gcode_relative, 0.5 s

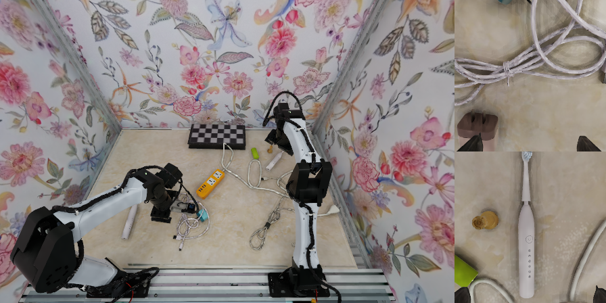R 516 -315 122, 24 -18 -95, -64 -76 -1, 91. L 232 161 70, 4 -3 -100, -99 14 -5, 71. Camera -57 -57 796, 63 -1 -77, 0 -100 1

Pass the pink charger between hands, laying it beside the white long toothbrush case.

T1 G91 G1 X0.3 Y-0.5 Z-0.3 A0.0 B0.0 C0.0 S91.6
T2 G91 G1 X56.3 Y22.6 Z-2.9 A0.2 B-0.2 C-5.7 S71.9
